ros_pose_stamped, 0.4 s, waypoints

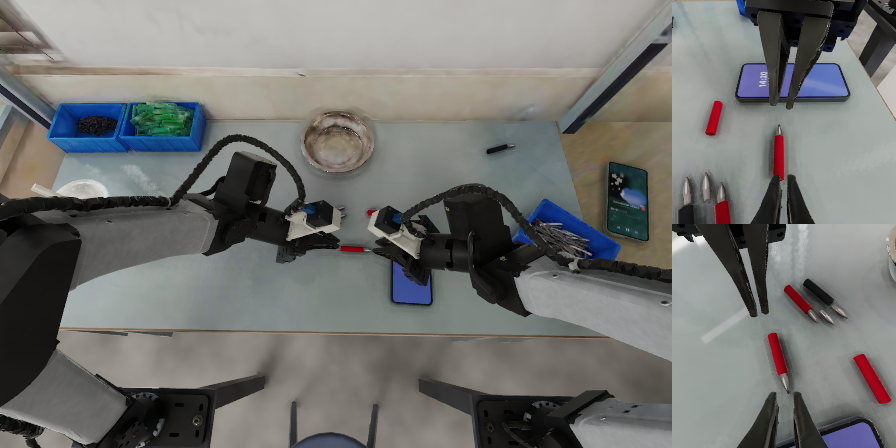R 277 -67 42, 25 74 -63, 94 -33 -1, 14. L 283 21 48, -7 -86 -51, -100 7 2, 7. Camera 96 2 602, 37 2 -93, 2 -100 -2
right_pose: {position: {x: 0.2773, y: -0.0669, z: 0.0422}, orientation: {x: -0.737, y: -0.520, z: -0.350, w: 0.254}}
right_gripper: {position: 0.0137}
left_pose: {position: {x: 0.2831, y: 0.0210, z: 0.0479}, orientation: {x: 0.594, y: -0.632, z: 0.332, w: 0.369}}
left_gripper: {position: 0.0071}

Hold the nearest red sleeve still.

right_pose: {position: {x: 0.2797, y: -0.0581, z: 0.0410}, orientation: {x: -0.739, y: -0.516, z: -0.351, w: 0.252}}
right_gripper: {position: 0.0124}
left_pose: {position: {x: 0.2851, y: 0.0017, z: 0.0435}, orientation: {x: 0.599, y: -0.630, z: 0.335, w: 0.362}}
left_gripper: {position: 0.0061}
